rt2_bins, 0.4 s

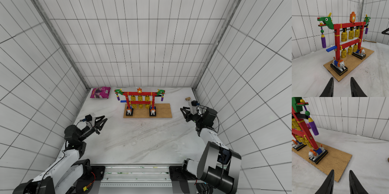R 363 -326 167, 82 50 -27, 49 -86 -11, 25. L 278 213 186, 74 -67 -4, -67 -74 1, 30. Camera -47 -62 794, 64 1 -77, 0 -100 -1

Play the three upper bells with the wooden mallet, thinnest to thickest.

0 100 149 127 134 114 145 184 128 128 128 128 128 128 173
